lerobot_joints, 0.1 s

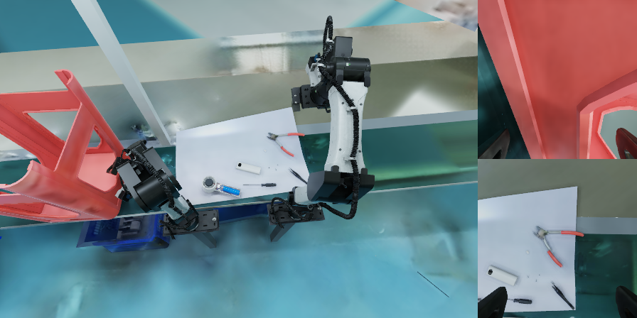R joints -12 76 98 -85 -7 -11, 270 -237 979, 47 2 -88, 2 -100 -1, 94. L joints 33 84 21 24 -44 -116, 194 466 738, 9 89 -46, 11 45 89, 93. Camera -192 24 1510, 47 -3 -88, -10 -100 -2
{"right_j1.pos": -11.9, "right_j2.pos": 76.0, "right_j3.pos": 97.9, "right_j4.pos": -84.6, "right_j5.pos": -6.7, "right_j6.pos": -11.0, "right_grip.pos": 100, "left_j1.pos": 33.3, "left_j2.pos": 83.9, "left_j3.pos": 20.8, "left_j4.pos": 23.9, "left_j5.pos": -43.8, "left_j6.pos": -116.0, "left_grip.pos": 99}

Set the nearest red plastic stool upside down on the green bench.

{"right_j1.pos": -11.9, "right_j2.pos": 76.0, "right_j3.pos": 97.9, "right_j4.pos": -84.6, "right_j5.pos": -6.7, "right_j6.pos": -11.0, "right_grip.pos": 100, "left_j1.pos": 24.2, "left_j2.pos": 64.9, "left_j3.pos": 16.7, "left_j4.pos": 11.5, "left_j5.pos": -45.0, "left_j6.pos": -117.1, "left_grip.pos": 100}
